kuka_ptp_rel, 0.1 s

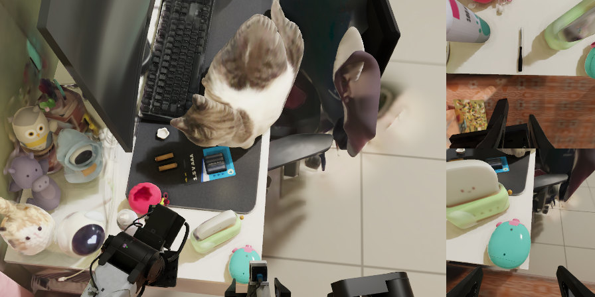R joints 94 84 32 -49 53 105, 126 -67 62, 81 -7 -59, -10 -100 -1, 83. L joints -35 63 50 -68 -3 -24, 161 128 128, 16 -4 -99, -20 -98 1, 27. Camera -115 27 1219, 43 -5 -90, -11 -99 0

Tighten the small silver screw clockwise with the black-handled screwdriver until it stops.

R: PTP_REL {A1 0.06, A2 -0.03, A3 -0.07, A4 0.06, A5 0.05, A6 0.02}
R: GRIP(83.9)
L: PTP_REL {A1 -0.17, A2 0.11, A3 0.05, A4 0.01, A5 -0.15, A6 -0.25}
L: GRIP(28.4)
